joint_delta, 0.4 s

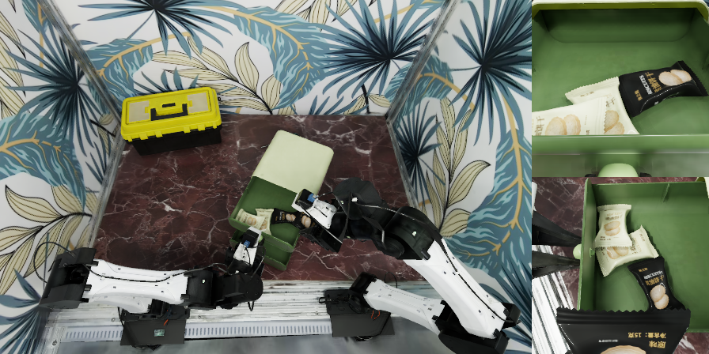R joints 45 53 76 -72 -11 -14, 139 -126 302, 30 59 -75, 89 -45 0, 41. L joints -91 72 40 -8 -58 -35, 138 0 186, 83 -42 -36, -45 -89 0, 23. Camera -111 -10 962, 50 -2 -86, -3 -100 1

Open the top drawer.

R500500500500500500497 L487483493480487486493
